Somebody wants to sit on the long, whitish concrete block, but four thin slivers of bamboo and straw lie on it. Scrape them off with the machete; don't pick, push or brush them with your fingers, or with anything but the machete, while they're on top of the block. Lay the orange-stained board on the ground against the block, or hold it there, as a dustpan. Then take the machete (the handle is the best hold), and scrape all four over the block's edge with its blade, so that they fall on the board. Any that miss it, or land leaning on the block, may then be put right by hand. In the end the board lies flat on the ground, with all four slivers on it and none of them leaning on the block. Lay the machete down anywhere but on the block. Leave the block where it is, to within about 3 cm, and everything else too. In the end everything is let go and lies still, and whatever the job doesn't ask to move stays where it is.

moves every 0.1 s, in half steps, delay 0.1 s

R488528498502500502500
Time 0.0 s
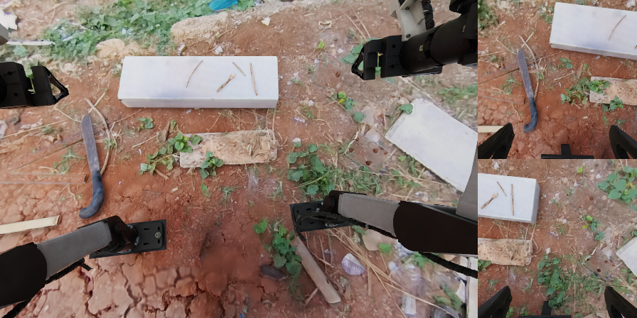C572 R576589331496586550599498511093 L406591314495588547599499513093

R477556494503498505500
R467576491505498507500
R474546498509498506500
R472538508513500506500
R470544511515500508500
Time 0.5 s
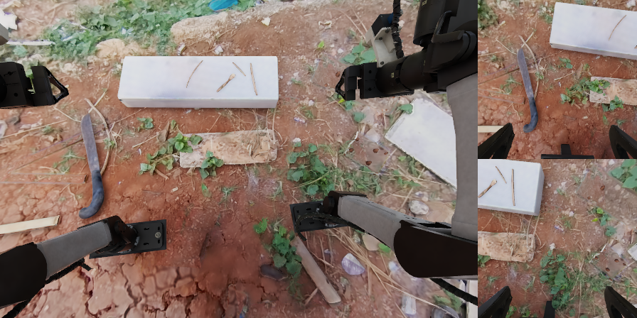C572 R572602329493587549599500513093 L406591314495588547599499513093

R463566504513500510500
R473546506511500508500
R472540510513500508500
R468544513515500508500
R463564506513500510500
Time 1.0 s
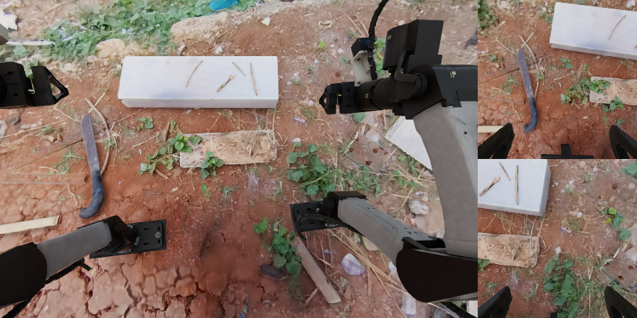C572 R567615327489586551599503515093 L406591314495588547599499513093

R471546506511502508500
R474542510513502508500
R470544513517502509500
R465562507515502510500
R472546508511502508500
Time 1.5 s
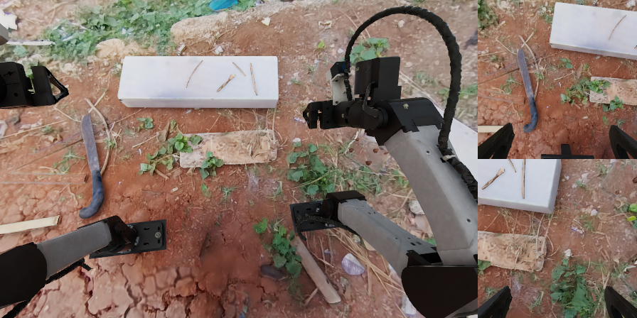C572 R560629326484584552598508518093 L406591314495588547599499513093

R476540512513504508500
R473542516517502509500
R466562509515502508500
R474546508511502508500
R472540514515502508500
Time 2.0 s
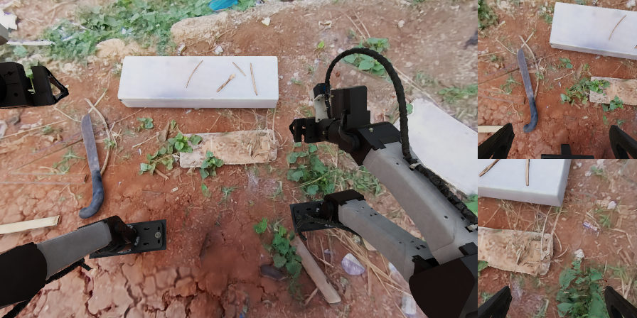C572 R555644323480582553597511520093 L406591314495588547599499513093

R471542518517504509500
R464564510513502510500
R474550510511504508500
R473542518515504510500
R468540521519504511500
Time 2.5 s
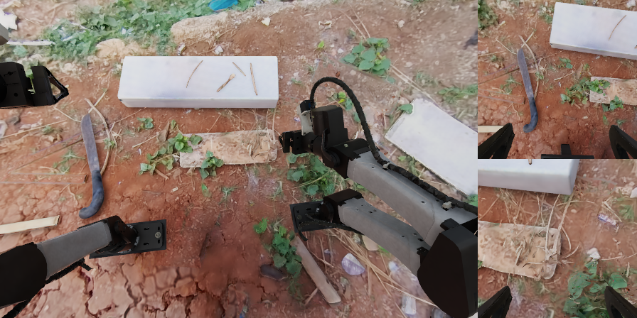C572 R549657322477580555597514521093 L406591314495588547599499513093

R463558516517502511500
R472542514515502510500
R470534522519504511500
R465530531522504514500
R464542525520502513500
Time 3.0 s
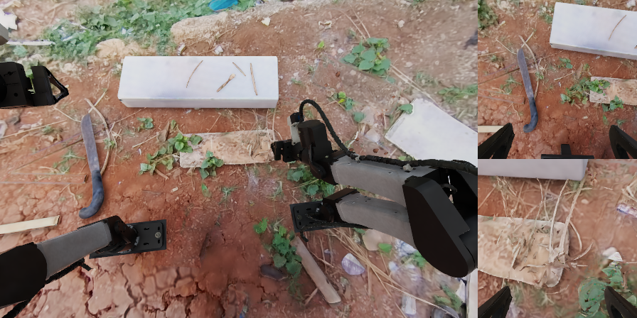C572 R545671320474579555596516523093 L406591314495588547599499513093

R472532522519504511500
R475512532522506514500
R476500539524506514500
R485504532519504511500
R488506522515504508500
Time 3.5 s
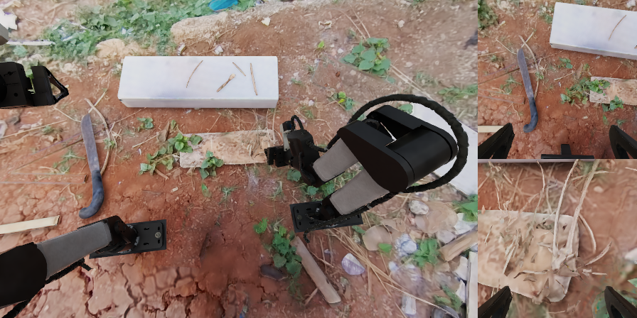C572 R541682320472577557596518523093 L406591314495588547599499513093

R491502519513502506500
R492502515511502506500
R494504511510502504500
R494508509508502503500
R497510508506502503500
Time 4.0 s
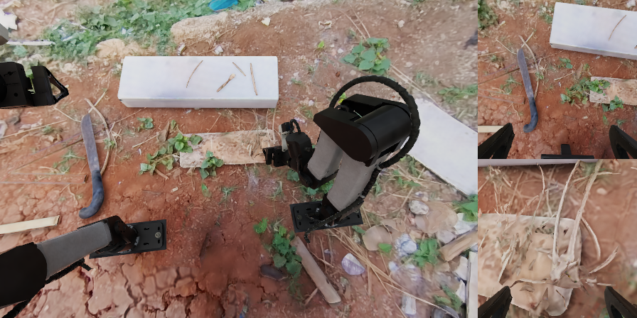C572 R540685322470574560595519524093 L406591314495588547599499513093

R497506508506502503500
R497500508506502503500
R497496508506502503500
R497496506
hold
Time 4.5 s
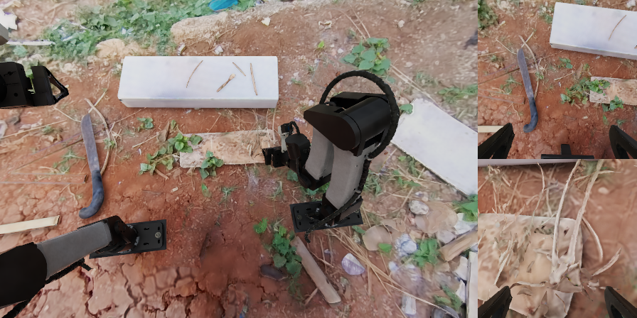C572 R540686322469572562595520524093 L406591314495588547599499513093

hold
hold
hold
hold
hold
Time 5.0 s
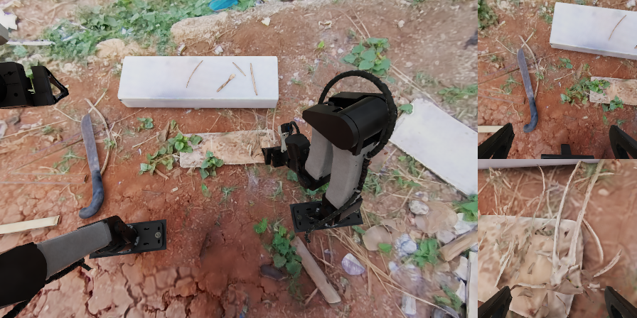C572 R540686323469572562595520524093 L406591314495588547599499513093

hold
R500510498
R498520498
R496528497
R493524505
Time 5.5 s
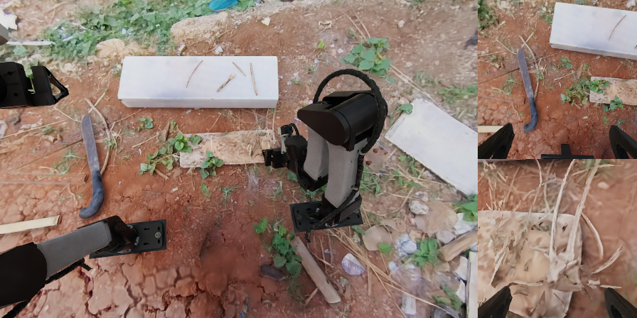C572 R540689321471574561595519523093 L406591314495588547599499513093

R490518515508500503500
R487514516509500506500
R477506515509500506500
R468504507
R459506502
